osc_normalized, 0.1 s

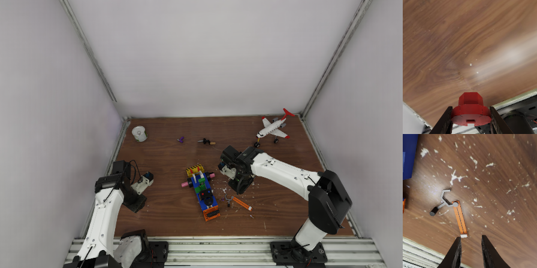R 229 -100 92, 4 -3 -100, 72 -69 5, 28. L 160 332 108, 11 0 -99, -53 -85 -6, 44. Camera -110 37 879, 64 3 -77, 1 -100 -4

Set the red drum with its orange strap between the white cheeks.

[-0.015, 0.001, -0.020, -0.001, 0.014, 0.014, 0.39, 0.000, 0.000, 0.000, 0.000, 0.000, 0.000, 0.27]
